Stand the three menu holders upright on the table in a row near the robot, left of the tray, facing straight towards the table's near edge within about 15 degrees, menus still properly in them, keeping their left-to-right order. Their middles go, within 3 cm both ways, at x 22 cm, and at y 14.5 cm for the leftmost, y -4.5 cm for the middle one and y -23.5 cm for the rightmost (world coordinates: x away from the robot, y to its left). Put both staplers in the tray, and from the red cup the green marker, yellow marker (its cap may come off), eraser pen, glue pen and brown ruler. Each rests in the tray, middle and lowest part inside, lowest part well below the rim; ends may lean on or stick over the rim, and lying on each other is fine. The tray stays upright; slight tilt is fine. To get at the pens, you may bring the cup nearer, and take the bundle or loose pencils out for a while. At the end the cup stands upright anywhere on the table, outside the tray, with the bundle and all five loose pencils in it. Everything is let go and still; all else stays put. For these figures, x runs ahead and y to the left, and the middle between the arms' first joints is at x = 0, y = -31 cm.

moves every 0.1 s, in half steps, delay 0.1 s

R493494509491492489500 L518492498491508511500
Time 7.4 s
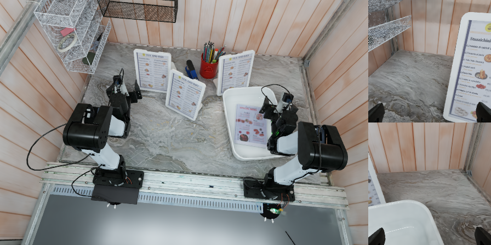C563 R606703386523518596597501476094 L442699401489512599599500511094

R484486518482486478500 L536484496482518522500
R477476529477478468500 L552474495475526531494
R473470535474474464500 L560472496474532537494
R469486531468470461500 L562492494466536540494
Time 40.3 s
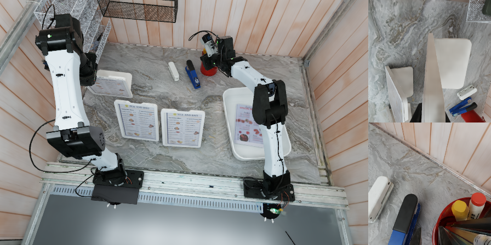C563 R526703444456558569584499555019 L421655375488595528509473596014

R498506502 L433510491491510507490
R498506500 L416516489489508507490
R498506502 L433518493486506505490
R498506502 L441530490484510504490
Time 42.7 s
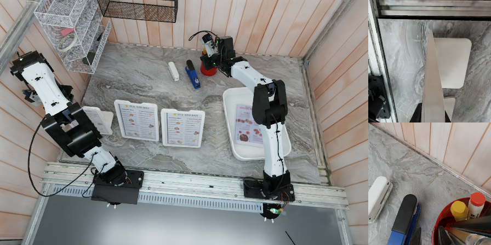C563 R526704444455557569584499555019 L397683359498600496511504599027

L504524524487500495500
L504522518487500495500
L503522512488498497520
L501522510487498495520
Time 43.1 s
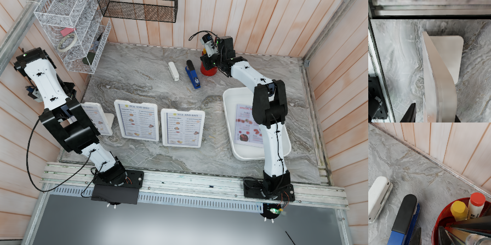C563 R526704444455557569584499555019 L398684363498600496512504599038

L503522510487498495511
L501522510487498495500
L503522510487498495500
L502522504487498495500
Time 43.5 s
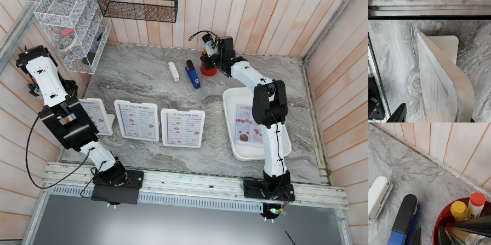C563 R526704444455557569584499555019 L398685366498600496512504599049

L502520500487498495500
L503520494487498495500
L503520494487498495500
L503520492487498495500
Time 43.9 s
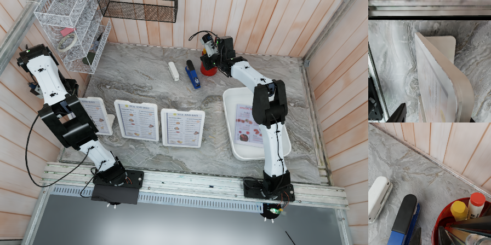C563 R526704444455557569584499555019 L398685367498600496512504599049

L503520492487498495500
L503516492487498495500
L503512490490500497500
L503504488492500499500
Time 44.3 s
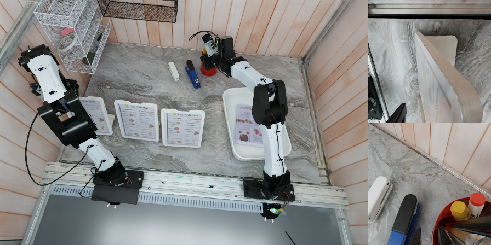C563 R526704444455557569584499555019 L398688368500600493511507599049

L501500490
L501500492
L501500494
hold
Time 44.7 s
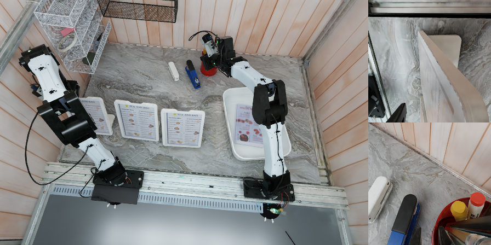C563 R526704444455557569584499555019 L398688367500600491511509599049

hold
hold
hold
R498500504
R497500510
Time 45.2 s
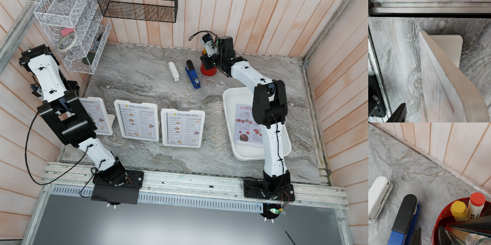C563 R526704444455557569584499555019 L398688366500600490511510599049

R500498516
R499498512
R501498512
R503500514
